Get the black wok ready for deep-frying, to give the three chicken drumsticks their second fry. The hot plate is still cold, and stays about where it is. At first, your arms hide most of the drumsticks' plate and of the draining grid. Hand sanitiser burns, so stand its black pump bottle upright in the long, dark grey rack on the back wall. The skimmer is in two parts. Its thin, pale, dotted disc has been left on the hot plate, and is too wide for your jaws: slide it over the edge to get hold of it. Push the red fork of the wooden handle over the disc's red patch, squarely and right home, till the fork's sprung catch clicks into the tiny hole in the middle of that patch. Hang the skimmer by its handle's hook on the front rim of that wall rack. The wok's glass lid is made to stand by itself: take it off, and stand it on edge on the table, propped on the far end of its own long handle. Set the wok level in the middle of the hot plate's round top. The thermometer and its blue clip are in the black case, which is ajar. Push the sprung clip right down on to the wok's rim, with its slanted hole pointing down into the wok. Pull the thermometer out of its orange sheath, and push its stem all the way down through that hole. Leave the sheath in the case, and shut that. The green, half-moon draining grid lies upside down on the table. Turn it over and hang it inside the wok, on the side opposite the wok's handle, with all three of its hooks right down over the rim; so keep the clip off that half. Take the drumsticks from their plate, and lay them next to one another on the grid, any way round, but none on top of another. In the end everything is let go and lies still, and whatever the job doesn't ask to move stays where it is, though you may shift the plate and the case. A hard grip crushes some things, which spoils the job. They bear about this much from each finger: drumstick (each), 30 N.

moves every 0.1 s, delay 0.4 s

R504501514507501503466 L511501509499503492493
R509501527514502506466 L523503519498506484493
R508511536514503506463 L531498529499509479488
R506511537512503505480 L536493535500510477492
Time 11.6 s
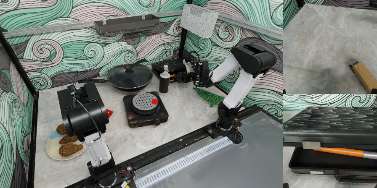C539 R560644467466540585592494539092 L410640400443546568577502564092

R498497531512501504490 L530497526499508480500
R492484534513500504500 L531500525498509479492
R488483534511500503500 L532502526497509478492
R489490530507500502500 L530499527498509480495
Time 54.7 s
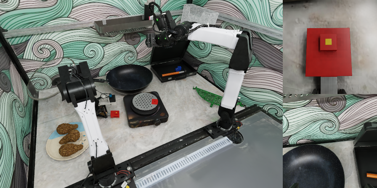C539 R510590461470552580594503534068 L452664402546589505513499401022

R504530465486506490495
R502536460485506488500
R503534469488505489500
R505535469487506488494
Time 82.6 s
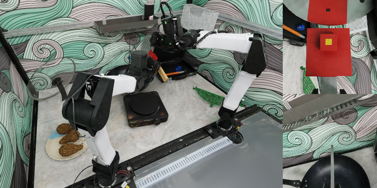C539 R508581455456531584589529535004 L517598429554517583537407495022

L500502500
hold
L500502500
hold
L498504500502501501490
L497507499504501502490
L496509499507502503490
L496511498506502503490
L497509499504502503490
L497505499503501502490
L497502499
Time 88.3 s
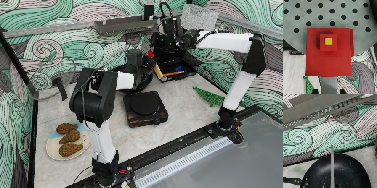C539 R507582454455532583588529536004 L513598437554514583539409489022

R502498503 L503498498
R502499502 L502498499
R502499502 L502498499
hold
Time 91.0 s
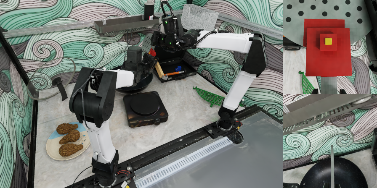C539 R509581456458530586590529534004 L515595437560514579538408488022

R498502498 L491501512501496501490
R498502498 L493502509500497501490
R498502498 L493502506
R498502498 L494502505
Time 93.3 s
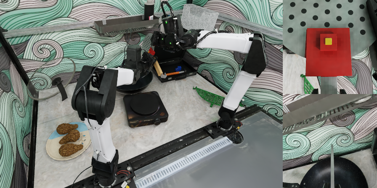C539 R509581456458530585589529534004 L514596440559515580539409488022

L502501493
L502502493
L502503492
L502503492
L502502493
L502501493
L502501493
L502501493
L502501493
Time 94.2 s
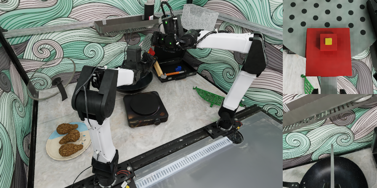C539 R509581456457531585589529534004 L514596440558514580539409488022

R502499502 L503500495
R503499503 L503500496
R503498504 L504499497
R503498504 L504499497
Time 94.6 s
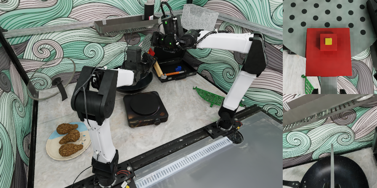C539 R508581455456531584589529535004 L513596439557514581540409488022

R503498504 L504499497
R503498503 L503499497
R503498503 L503499497
R503498503 L503499498
R502498503 L503499498
R502498503 L503499498
R502498503 L503499498
R502498503 L503499498
R502498503 L503499498
R502498503 L503499498
R502498503 L503499498
R502498502 L503499498
R501498501 L503499498
R501498501 L503499498
R501498501 L503499498
R501498501 L502499499
R501498501
R501498501
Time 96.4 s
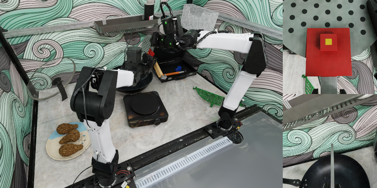C539 R508582455456532584589529535004 L513597439557515581539409489022

R501498501
R500498501
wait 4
L501501497
L501502494
L501503493
L501503494
R501499502 L502503496
R502499503 L503503497
R502499503 L503503497
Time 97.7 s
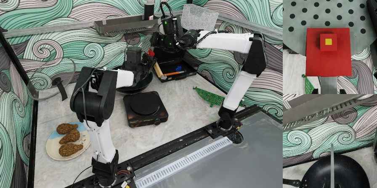C539 R507582454456532584589529536004 L513597438557515581540409489022

R502499503 L503503497
R502499503 L503503497
R503499503 L503503497
R503499503 L503502497
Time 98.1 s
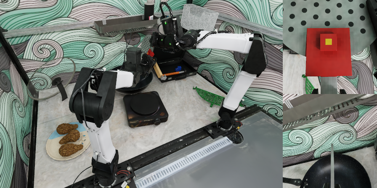C539 R507582454455532584588529536004 L513597438556514582539409489022

R503499503 L503502497
R503499503 L503502498
R503499503 L503502498
R503499503 L503502498
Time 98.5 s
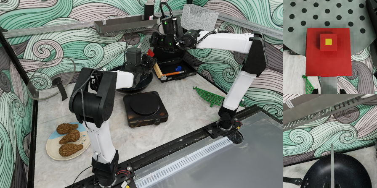C539 R507582453455532583588529537004 L513597437556514582540409488022

R503499503 L503502498
R503499503 L503502498
R502499502 L502502498
R502499502 L502502498
R502499502 L502502498
R502499502 L502502498
R502499502 L502502498
R502499502 L502502498499501500525
R502498502 L502502498499501500525
R502499502 L502502499499501500522
R490500491499496500496 L494504506
R483502484498492500496 L490507510499495501500
R482502484498492500496 L490506510499495501500
R485502487498493501496 L483506497499496501500
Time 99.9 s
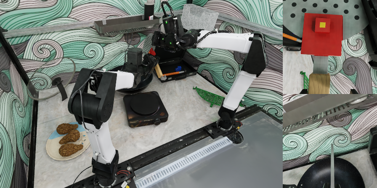C539 R511581458461531587591528530004 L516596435559513579539409487046

R490502492498495501496 L476506484498496501500
R496501497498497500496 L470505471497497501500
L478494473
R514493495498496498496 L480496488497498503500
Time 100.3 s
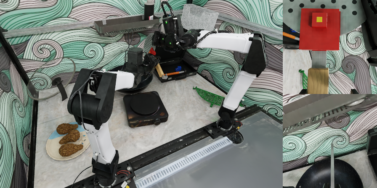C539 R510581457461530587591528531004 L516596435560514579539409487047

R527486489496492497496 L479510504492497506500
R538480482495489496496 L475526512485496509500
R537476485497491498496 L480520512488497508500
R525479488500494499496 L481522517487497509500
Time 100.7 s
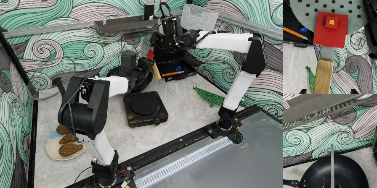C539 R508582455457532584589528535004 L508597428557516581539409490047

R510489492500496499496 L479526521485496509500
R504500496500498498496 L477526524485495509500
R504502499 L473530523483495510494
R504499500 L470532521481495510494
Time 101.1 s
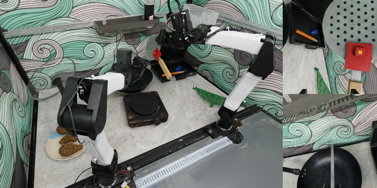C539 R517577451450537578586529542004 L501600430552527581545411502047

R504498500 L472529518483496510500
R504498500 L468532515481495510500
R504497500 L466536512479496510500
R504497500 L469533510481496508500
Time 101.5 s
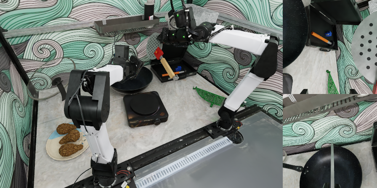C539 R517577450449538577586528543004 L494606439545542578550415517041

R503497500 L466535507480496508500
R503498500 L464538502478496508500
R502499501 L468533501480497507500
L465535498479497507494
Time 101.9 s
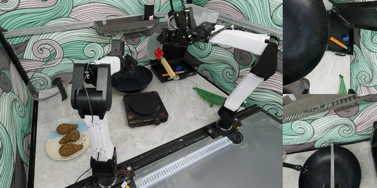C539 R517578449449539577586527544004 L486612444539555574554421530041

R500502501 L464537493476497506494
R500502501 L468533493479498505500
L467535488478498505500
L469535483477499504500
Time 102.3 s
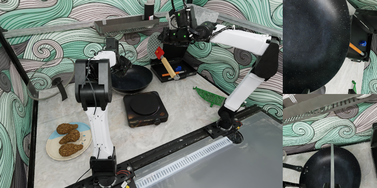C539 R518576449449538577586527544004 L476619448533568565556430545040

L471532484478499503500
L478526485482500503500
L481524484484500502495
L484520486487500502495
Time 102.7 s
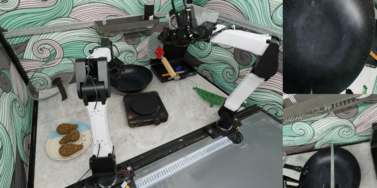C539 R518576450449538577586527543004 L466626448529579554556441558036

L484518490489499502500
L484518491489499502500
L485518492490499501500
L487517493491499501500
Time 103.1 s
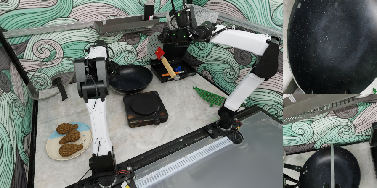C539 R518577450449538577586527543004 L459631446527586544556449566032

L487517492491500501500
L487516492491500501500
L489514493492500501500
L492514492492500501500
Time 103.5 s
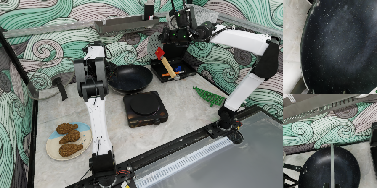C539 R518577450449538577586527543004 L455633446526588540555453569031

L495513492493500501500
L496512493494500501500
L496512494494500501500
L496512494494500501500
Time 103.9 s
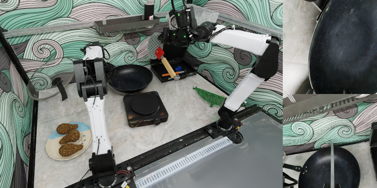C539 R518577450449538577586527543004 L453635446526589537554455571031

L496510494495500501500
L497507495497500501500
L498502497
hold
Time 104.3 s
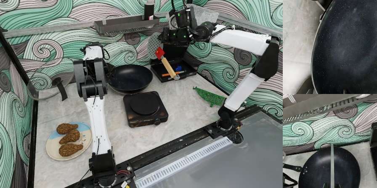C539 R518577450449538577586527543004 L452636445526590535554457572031

hold
hold
hold
L499504494500502500500
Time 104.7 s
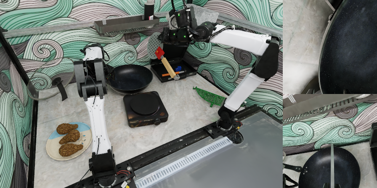C539 R518577450449538577586527543004 L451638444525591532555459573031

L497507488499503499500
L497504489
L497493497503502500500
L503493510507501500500
L508501517509501500500
L509501515508501500500
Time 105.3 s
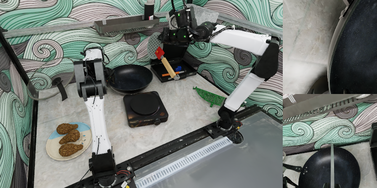C539 R518577450449538577586527543004 L451643441525593527555463574031

L509505514506500500500
L511506515505500499500
L513510514504500499500
L511510510
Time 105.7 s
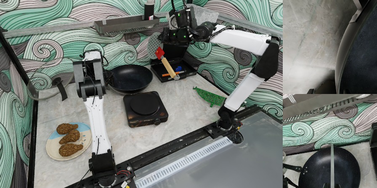C539 R518577450449538577586527543004 L449646441525593529556462574031

L511513507
L510515505
L510515505499500499500
L510514505
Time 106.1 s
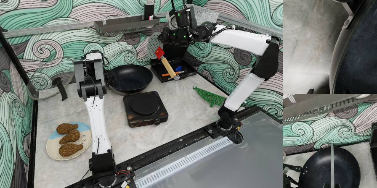C539 R518577450449538577586527543004 L450647444524591532557460572031

L510513506
L509512506
L509510505
L508509504
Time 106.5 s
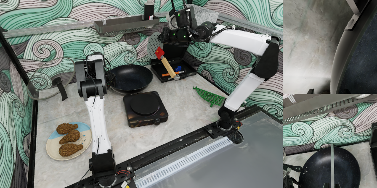C539 R518577450449538577586527543004 L451650444525592532557460572031

L508507503
L507505504
L507505503
L507505503
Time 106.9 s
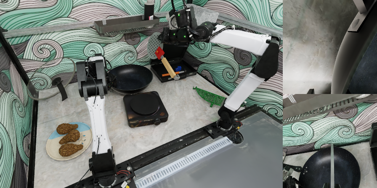C539 R518577450449538577586527543004 L452652445525592531557460572031

L507505503
L506505502
L504504501
L501502500
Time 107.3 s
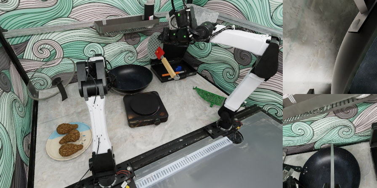C539 R518577450449538577586527543004 L452653445525592532557460572031

hold
hold
hold
L499500500499500499470
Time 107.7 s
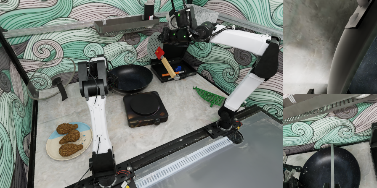C539 R518577450449538577586527543004 L454654446525592531556460572031

L499500500499500499470
L500500500499500499488
hold
hold
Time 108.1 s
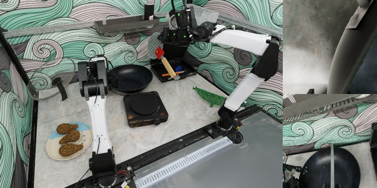C539 R518577450449538577586527543004 L454654446525591532556460572022

hold
hold
hold
hold
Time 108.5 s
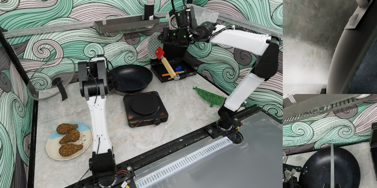C539 R518577450449538577586527543004 L454654446526591532556459572005

hold
hold
hold
hold
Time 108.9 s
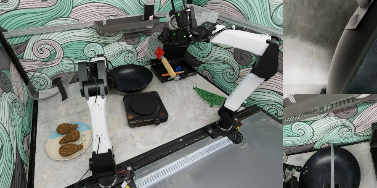C539 R518577450449538577586527543004 L454654446526591531556459572005

hold
L501487496500501499496
L501473493500501498496
L502460492501501497496
L502449493503501496496
L503438492505502497496
L504427492507503497496
L506416493512506498496
L505422501516506499496
L506414506523509499496
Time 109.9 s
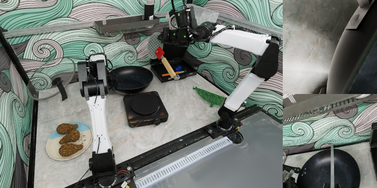C539 R518577450449538577586527543004 L455651442527593525555464575005

L506419510524508499496
L507422514526508499496
L506426519527506499496
L506430522527506499496
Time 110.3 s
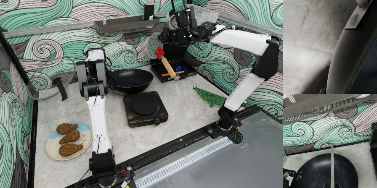C539 R518577450449538577586527543004 L455645436528595515555471578005

L506431523527505498496
L506432523527505498496
L510431509527507498496
L514434494526510497496
